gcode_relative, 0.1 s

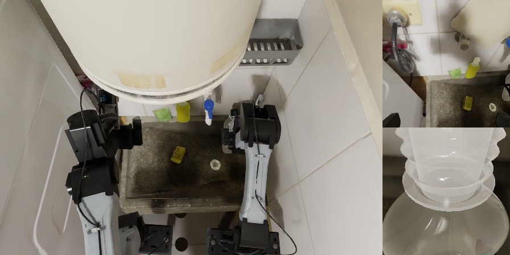R 462 -162 38, 59 3 -81, 12 -99 4, 63. L 273 201 478, 83 0 -56, 1 -100 1, 92. Camera -42 4 1097, 44 1 -90, 6 -100 1

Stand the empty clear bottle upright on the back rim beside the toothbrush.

T1 G91 G1 X6.1 Y0.0 Z11.5 A0.7 B-4.1 C-0.1 S57.9
